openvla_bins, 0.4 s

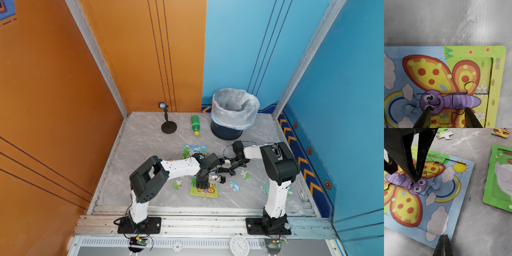R 149 257 926, -79 51 32, -23 -75 62, 0. L 73 311 871, 20 65 73, -12 76 -64, 35. Camera 897, -1 -64 -77

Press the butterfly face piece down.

128 128 128 129 128 128 0 128 130 131 129 129 128 67
